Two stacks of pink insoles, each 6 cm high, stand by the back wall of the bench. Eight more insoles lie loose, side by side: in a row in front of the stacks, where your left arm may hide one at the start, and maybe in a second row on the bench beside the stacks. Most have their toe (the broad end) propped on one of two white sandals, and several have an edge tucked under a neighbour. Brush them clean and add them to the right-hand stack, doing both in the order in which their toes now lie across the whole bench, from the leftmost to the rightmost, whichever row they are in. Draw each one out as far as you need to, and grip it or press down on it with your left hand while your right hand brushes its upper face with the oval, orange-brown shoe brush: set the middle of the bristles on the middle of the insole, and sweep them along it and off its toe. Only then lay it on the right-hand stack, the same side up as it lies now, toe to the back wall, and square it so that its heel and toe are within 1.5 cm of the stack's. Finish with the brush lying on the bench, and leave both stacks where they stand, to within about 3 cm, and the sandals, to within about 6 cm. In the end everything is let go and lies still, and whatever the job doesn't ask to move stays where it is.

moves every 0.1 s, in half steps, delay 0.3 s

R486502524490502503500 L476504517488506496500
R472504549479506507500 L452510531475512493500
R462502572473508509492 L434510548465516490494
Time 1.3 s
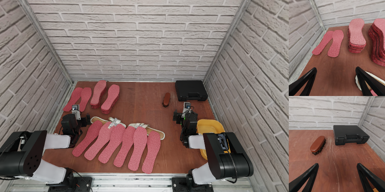C551 R565673361515535593599492487094 L394680356472544585596520521093

R459512575467512512492 L436520549459522488494
R466530562460516512491 L452542538450530486494
R467542555454516510495 L455556528445532482500
R466542552454516510493 L456554524444532481495
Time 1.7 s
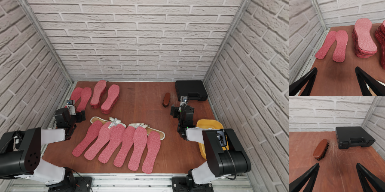C551 R559669373514540591599495488087 L383676365475551582597518518088

R466538552454516510495 L456548524446530481500
R470536545457516509494 L462544519448530482494
R473536535460514509500 L471544508452526483500
R480534522464512507500 L481542498457524484500
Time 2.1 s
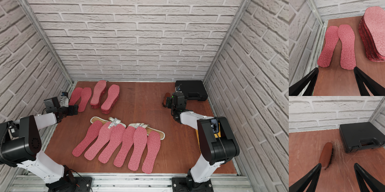C551 R553670384515554583599497484079 L373679373486567573599515506083

R489532504472510503500 L497536485468518485500
R489528501475508503495 L497530485473514486500
R488524503478508503495 L497524488474512487500
R486516512483506502500 L488518499479510488500
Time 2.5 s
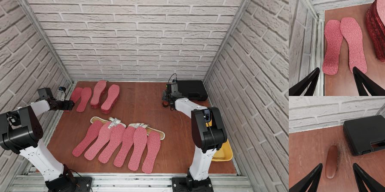C551 R548672394516567572598500479075 L364682379496580559599510492078

R487514510486506502500 L488516496482510491500
R488514506486506502500 L492518491483508489500
R488514509486506502500 L493518492483508489500
R488512509486504502500 L494516495485508490500
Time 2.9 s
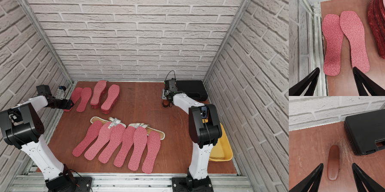C551 R547674396516572567597499477071 L362684381501585553599507488078

R487512507486504502500 L494514495485508490500
R489512501489504501500 L497514490487506490500
R491514495492502501500 L501514488489504491500
R493514492493502499500 L504514485492502491500
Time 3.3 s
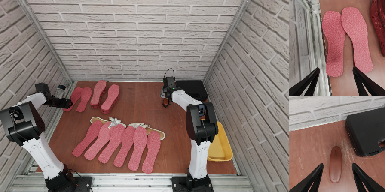C551 R546674399517575564597499475071 L360684382503588548599505485078

R494512495 L504512488493502492500
R494512495 L502510491495502493500
R492510497 L502510491495502493500
R496508499 L501508493497502495500
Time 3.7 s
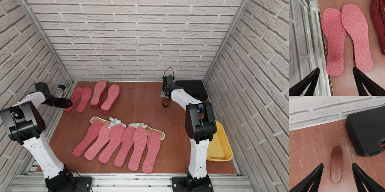C551 R545674399517576562597499475071 L360685382505589546599503484078

L502504494
L504502498
R503496502 L503498502
R503498502
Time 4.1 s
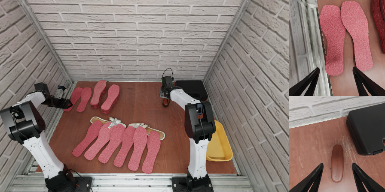C551 R544676398517578560597499475071 L360686380507590544599500483078

R503498500
hold
hold
hold
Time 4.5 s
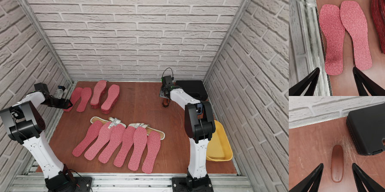C551 R544676399517578561597499474071 L360686380508589544599500483078

R498516496 L492524501
R496528492500504500500 L484544500504500501500
R496530492 L483544502
R494542488 L486542499
R494546488500504500500 L490532500
